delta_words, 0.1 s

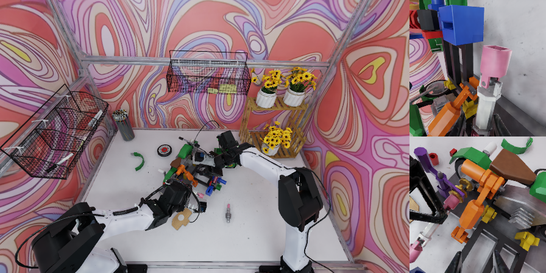R 3 687 456, -73 68 4, -7 -14 99, 30. L -54 743 392, 36 58 73, -27 81 -52, 26. Camera 818, 2 72 70, 100 -2 0

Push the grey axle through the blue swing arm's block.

R tipaway 0 open 1 L right 5 near 3 tipnear 1 cw 2 tipright 1 open 1
